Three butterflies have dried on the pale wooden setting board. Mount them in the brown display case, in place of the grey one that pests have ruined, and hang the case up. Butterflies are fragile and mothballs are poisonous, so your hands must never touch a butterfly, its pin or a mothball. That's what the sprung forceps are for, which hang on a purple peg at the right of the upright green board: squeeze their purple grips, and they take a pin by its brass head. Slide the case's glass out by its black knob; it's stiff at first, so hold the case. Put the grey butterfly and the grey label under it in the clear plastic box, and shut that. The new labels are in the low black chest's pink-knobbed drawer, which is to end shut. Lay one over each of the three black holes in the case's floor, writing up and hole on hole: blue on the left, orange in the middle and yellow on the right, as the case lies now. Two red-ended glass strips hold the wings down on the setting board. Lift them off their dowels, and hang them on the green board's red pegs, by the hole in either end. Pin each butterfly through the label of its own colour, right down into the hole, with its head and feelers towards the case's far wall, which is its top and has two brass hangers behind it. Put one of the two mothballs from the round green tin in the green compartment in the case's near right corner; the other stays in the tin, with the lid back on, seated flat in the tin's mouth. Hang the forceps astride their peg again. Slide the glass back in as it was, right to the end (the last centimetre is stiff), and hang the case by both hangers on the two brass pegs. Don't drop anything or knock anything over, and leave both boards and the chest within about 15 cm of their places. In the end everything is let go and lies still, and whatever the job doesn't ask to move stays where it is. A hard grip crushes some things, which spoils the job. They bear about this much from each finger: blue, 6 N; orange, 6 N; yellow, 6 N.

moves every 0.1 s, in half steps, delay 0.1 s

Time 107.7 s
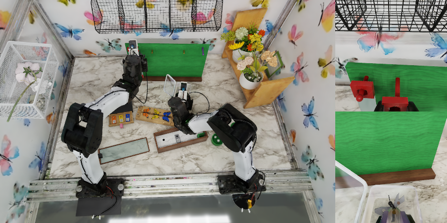C563 R518707383515527595599501484022 L464670412498518598600500502022

L504494487
L504494487
L504494488
L504488491
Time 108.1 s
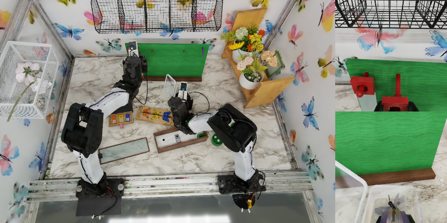C563 R518707383515527595599501484022 L463672411498519598600501502022

L503480495
L502478496
L501486498
L500496500
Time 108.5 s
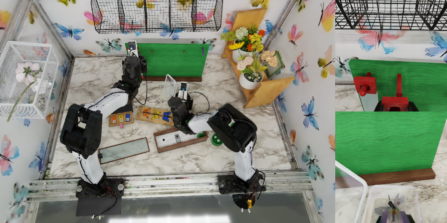C563 R518707383515527595599501484022 L463669410498517599600500502022

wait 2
L504500502
L504500500
L506500501
L506498501
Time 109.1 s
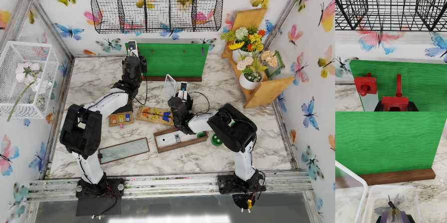C563 R518707383515527595599501484022 L463669410498517598600500502022

L505498503
L505498503
L504498502
L503498504
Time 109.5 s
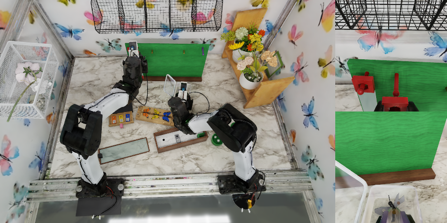C563 R518707383515527595599501484022 L464670410498518598600500502022

L503498504
L503496504
L501498503
L503498504
L503498504
L503498504
hold
L501504503
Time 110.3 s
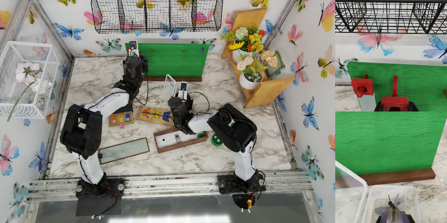C563 R518707383515527595599501484022 L464669410498517599600500502022

L499506502
L499506502
L500506500
L500506500
L499508502
L499508502
L496510503
L494510504
L494512504
L499512502
L499512502
L499512502
L499510502
L500510500
L500510500
L500510500
L500510500
L498510499
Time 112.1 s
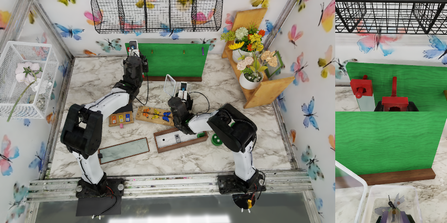C563 R518707383515527595599501484022 L464669410498516599600500502022

L498508499
L498506499
hold
hold
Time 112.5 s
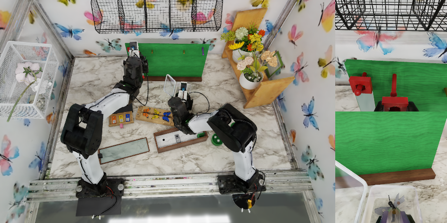C563 R518707383515527595599501484022 L464670410498517599600500502022

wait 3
L499498502
L498496504
L498496504
L499494506
L500492509
L503492513
L504488515
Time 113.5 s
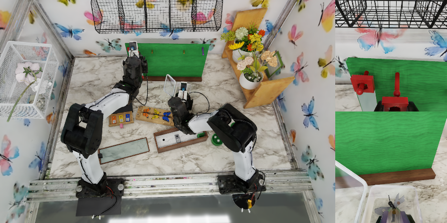C563 R518707383515527595599501484022 L464671411497518598600500502022

L504482518
L504478520
L503480521
L504480524
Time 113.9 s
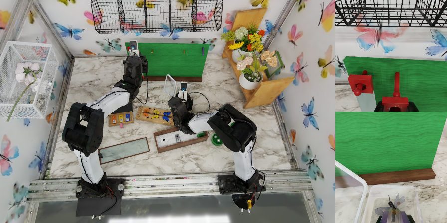C563 R518707383515527595599501484022 L464671413497518598600500503022

L503482521
L503484517
L503486513
L504488511
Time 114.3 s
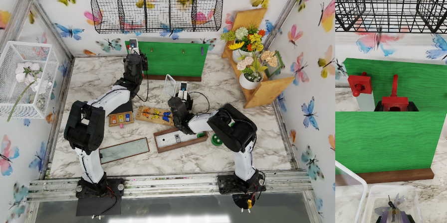C563 R518707383515527595599501484022 L464671414497517598600500503022

L504488509
L503488508
L503488508
L504488506
L503490504
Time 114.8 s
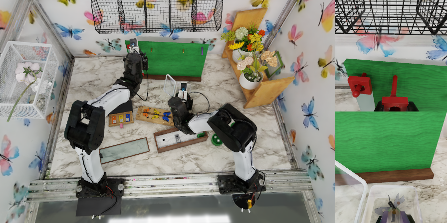C563 R518707383515527595599501484022 L464669415497517599600500503022

hold
L504500497
L504500497
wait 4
L498498499
L496496500
L496496504
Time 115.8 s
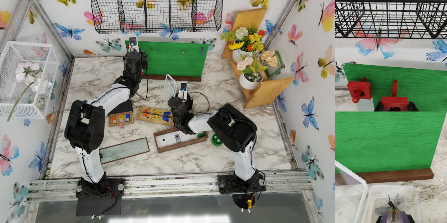C563 R518707383515527595599501484022 L464670416498517598600500502022

L498496508
L499496511
L499496515
L501498516
L501498516
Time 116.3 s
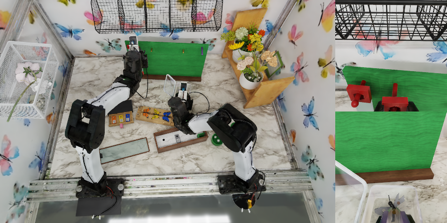C563 R518707383515527595599501484022 L464669417497518598600500503022

L501498512
L498500508
L497500505
L497498505
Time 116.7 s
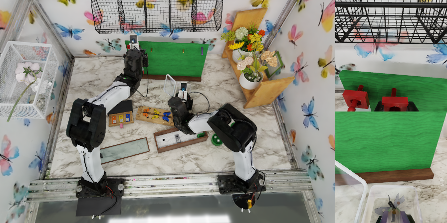C563 R518707383515527595599501484022 L464669418498517598600500502022

L498500504
hold
hold
hold
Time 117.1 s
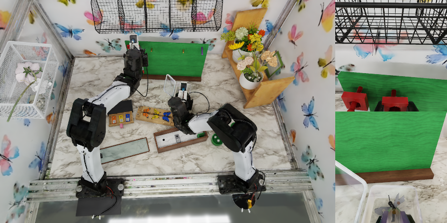C563 R518707383515527595599501484022 L464669418498517598600500502022

R500500500500500500514 L497498501502498501514
R500500500500500500507 L499500502500498500508
R497488492 L500500487
R494478481502500501495 L503500472
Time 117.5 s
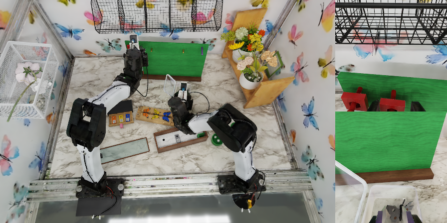C563 R518708383515527595599501484031 L464669419498517598600500502030

R493464474 L500502451
R494446468 L496502428
R500418478 L494484414
R505402485504504504500 L496462411506496496500
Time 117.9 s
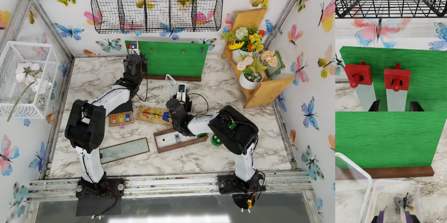C563 R516702379514527595599500486031 L463675410498522598600503502030

R515400492503502504500 L491472411494496495500
R518402496 L485496410480496495500
R513422500 L484512429478496496500
R530434495496494500500 L477542430465496498500
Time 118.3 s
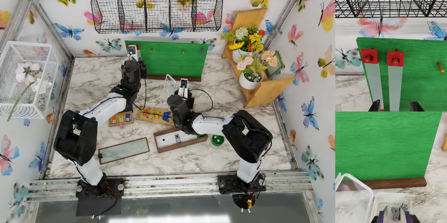C563 R518691378514527595599501485031 L462670401498524597600501501030

R546446485490490497500 L472566430453496499500
R569458474482484496500 L471582423445496499500
R581470464476480495500 L473582419442498495500
R557490471478482496500 L480564432453498496500
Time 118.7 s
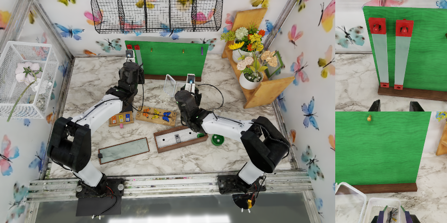C563 R529682375510532594599500489031 L460680392498547588600502501030

R553504466473480496500 L479558434455498495500
R555514461470476494500 L477548435458496495500
R554516460471478495500 L478532442463496493500
R562506457475480496500 L478526442465496494500
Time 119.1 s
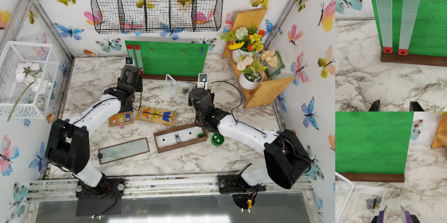C563 R538683371505542590600497495031 L458689386498562578600502501030

R557506453474478498500 L479526443465496494500
R558512451474478498500 L480528441465496494500
R564512447473480500500 L481530439462494495500
R562514444475478501500 L479530438462494495500
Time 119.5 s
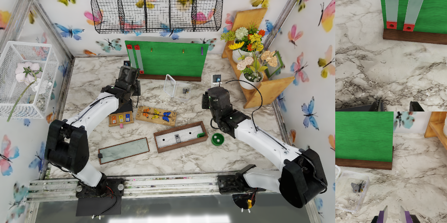C563 R551682364500552585600498501031 L455693380499575566600500502030

R562516439473478500500 L479534438462494496500
R538516452479480501500 L484530447468494497500
R533514452481480502500 L483536445465494498500
R538518445481482502500 L482542442462494499500
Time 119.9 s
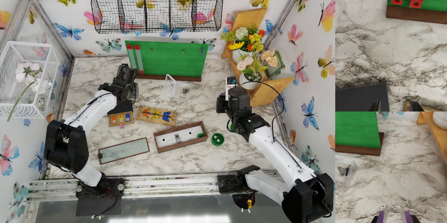C563 R559683359496559581600498506031 L454696375500582557600498503030

R552514441481484502500 L479550440458492499500
R558508437484488501500 L478558433453492499500
R552508437484486501500 L478560428452492498500
R539512441484486501500 L481552430455492500500
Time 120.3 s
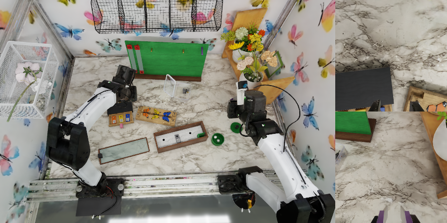C563 R571683351497565576600499505031 L452702370500590543600498505030

R533514443484486501500 L482550428453492499500
R526512448487486500500 L484548429453492499500
R522508455490488502500 L483544431455492500500
R511502465495488502500 L483542431457492501500
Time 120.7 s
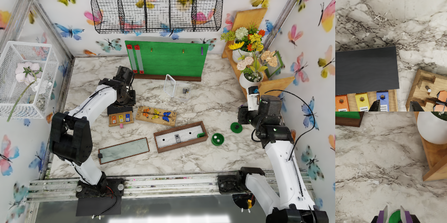C563 R580685343497570571600498505031 L450709364500597524600498507030

R500500473496488503500 L486534435462492501500
R495498479498488504500 L489526441466492501500
R496496485501492503500 L489522445470494501500
R496494487501492503500 L489518450472494502500
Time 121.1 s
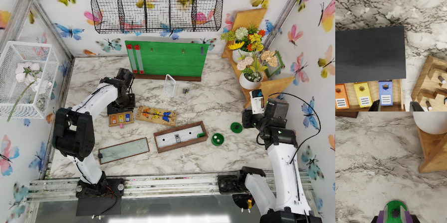C563 R582686341496572569600498507031 L450712360501599515600498508030

R494492490503494504500 L489516454477494502500
R493494492503494504500 L489516454476494504500
R491492496503494504500 L489516454476494504500
R491492496503494504500 L489516454474494503500
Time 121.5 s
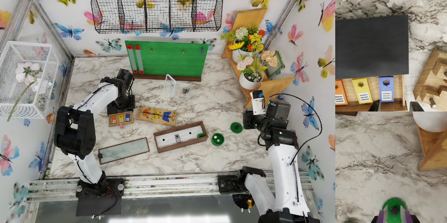C563 R582686340496572569600498508031 L449714358501600509600498509030

R491494496503494504500 L490512457479494503500
R493492496503494504500 L490508462481494502500
R492492498503496504500 L491504464485494504500
R494494499 L490504466485494504500
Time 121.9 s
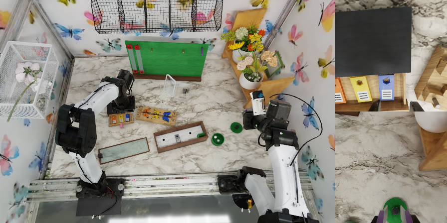C563 R581686340494572570600499509031 L449715357502600506600497509030

R496496500 L488504465487494504500
L490504466487494504500
L491504469487496504500
L493504474489498504500
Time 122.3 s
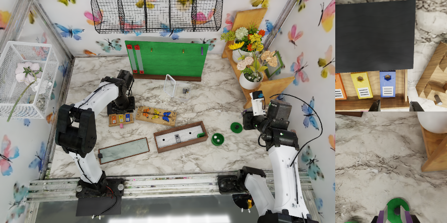C563 R581685340493571570599500510031 L449715355501600503599499511030

L494504481492498503500
L496502489
L498502495
hold
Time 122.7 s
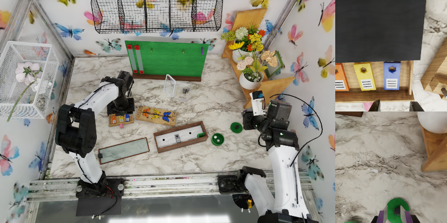C563 R581685340493571570599500510031 L448715353500600499599500512030

hold
hold
L499514502503502499500
L500526504
L500534504
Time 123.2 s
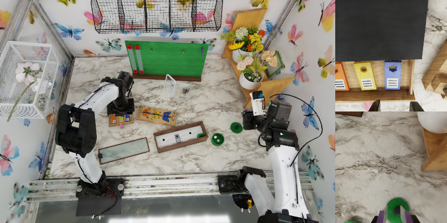C563 R581685340493571570599500510031 L448717352500600499599500512030

L501532512
L501528512
L501526512
L501522512
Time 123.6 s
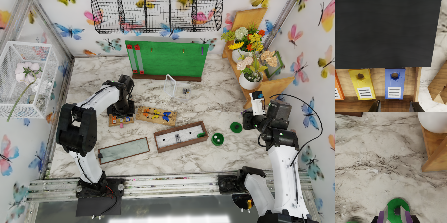C563 R581685340493571570599500510031 L448721352500600499599500512030

L501520512
L502520510
L500522509
L501518507
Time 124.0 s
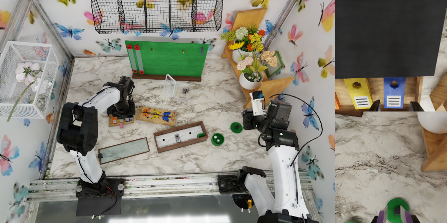C563 R581685340493571570599500510031 L448723352500600500599500512030

L501512507
L501508507
L501506507
L501506507
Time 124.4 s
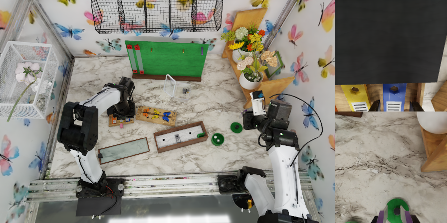C563 R581685340493571570600500510031 L448724352500600500599500512030

L499506506
L500506504
L501502503
L499500502
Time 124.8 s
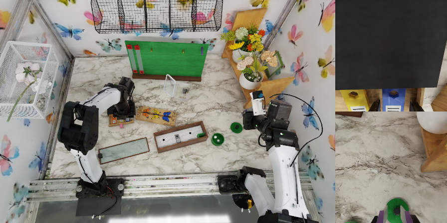C563 R581685340493571570600500510031 L448725353501600500599499512030

L500500500
L500500500500502500485
L500500500500502500485
L498490499499502502492
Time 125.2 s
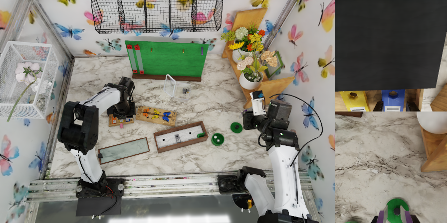C563 R581685340493571570600500510031 L448725353501600501599499512020

L498480499
L498466499
L498454504
L502434505502500501506
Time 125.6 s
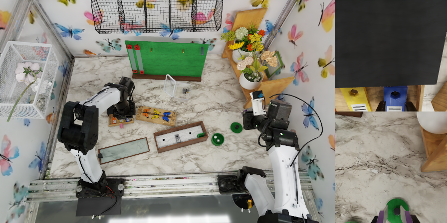C563 R581685340493571570600500510031 L448723353500600498599500511019

L505418503
L519408489504498500500
L535402475507496499500
L551410461507494499500
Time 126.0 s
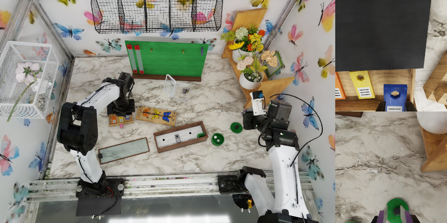C563 R581685340493571570600500510031 L450714352500600499599500511019

L567420451504492500500
L564436454504490502500
L562444453502486501500
L562448453503484499500
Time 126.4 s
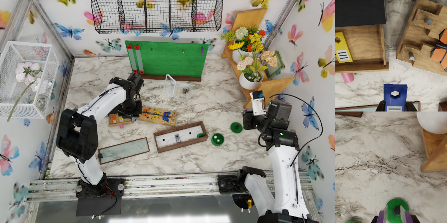C563 R581685340493571570600500510031 L460709345499600498599501510019

L567446451505484498500
L547452468506486496500
L550452467507484495500
L555454462507484495500
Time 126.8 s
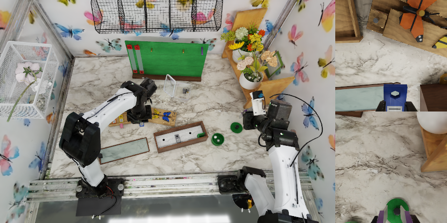C563 R581685340493571570600500510031 L469707338498600497599502513019

L568452454507484495500
L579452445508486493500
L576454446508484493500
L571458448506482492500
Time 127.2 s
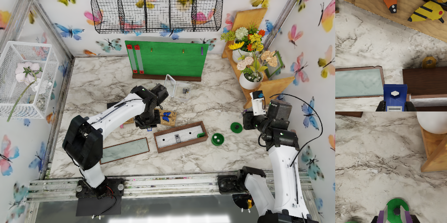C563 R581685340493571570600500510031 L480705330498600498599502515019

L566464453506482492500
L561472459506482492500
L554478464505484494500
L538480479505486494500
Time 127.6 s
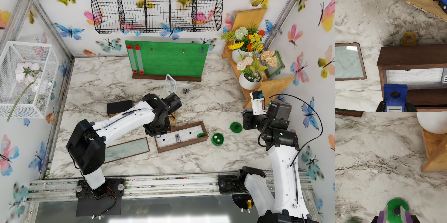C563 R581685340493571570600500510031 L490703322500600499598501519019

L529490487504488496500
L523500494504490497500
L521506495503492499500
L518510496502492501500
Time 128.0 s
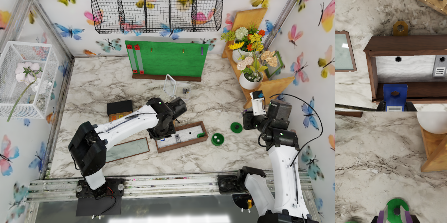C563 R581685340493571570600500510031 L493704320500600500597500522019

L514510494502494501500
L512510495
L506512496
L502516496
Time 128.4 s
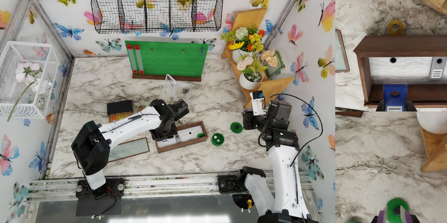C563 R581685340493571570600500510031 L494706320501600500597499523019

L500514496
L502508496
L504502497
hold
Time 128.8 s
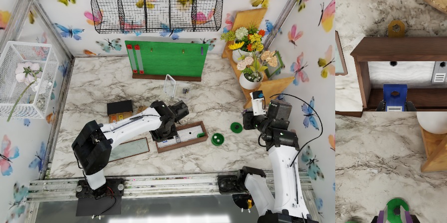C563 R581685340493571570600500510031 L494708320501600500597499523019

L500498496
L500498496
L500498496
L499498497
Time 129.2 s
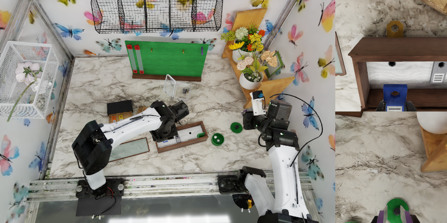C563 R581685340493571570600500510031 L495708320501600500597499524019

hold
L496498500
hold
hold
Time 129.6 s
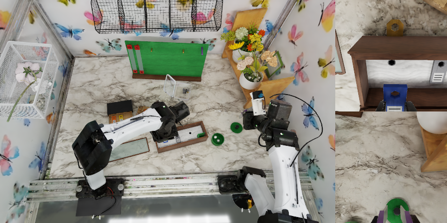C563 R581685340493571570600500510031 L495708320501600501597499525019

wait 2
L500512500
L502524501
L501538498
L503546499
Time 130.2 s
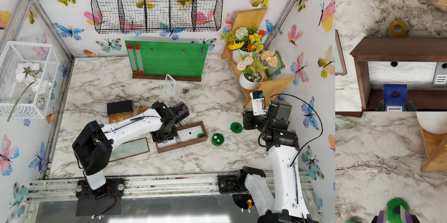C563 R581685340493571570600500510031 L494710319499600500597501525019

L506542501
L509534504
L510528507
L508520506
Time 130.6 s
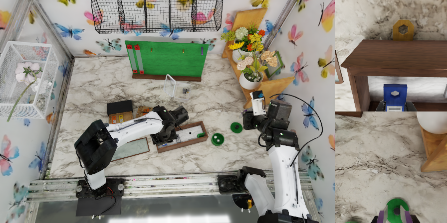C563 R581685340493571570600500510030 L494716319499600500597501525019

L506518505
L504520504
L503520504
L503522504
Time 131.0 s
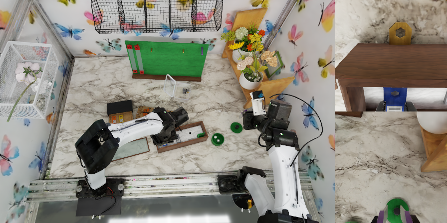C563 R581685340493571570600500510030 L494718319500600501597500525019

L503522504
L503518504
L503514504
L503510504
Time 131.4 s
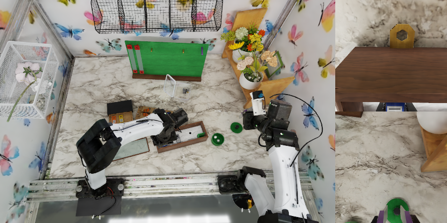C563 R581685340493571570600500510030 L494720319500600501597500524019

L503508504
L501506503
L502506501
L500506500
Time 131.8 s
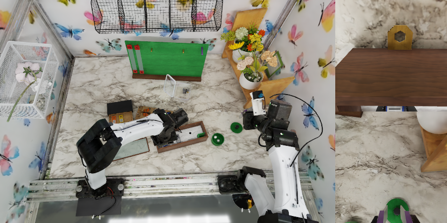C563 R581685340493571570600500510030 L494721319500600501597500524019

L500504500
hold
hold
hold
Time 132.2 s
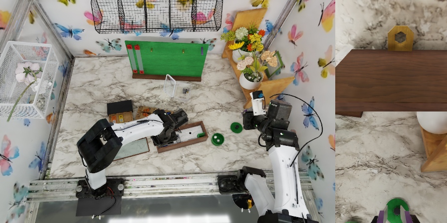C563 R581685340493571570600500510030 L494721319500600501597500525019

L500500500498500499514
L500500500498500499508
L500488500
L499474497
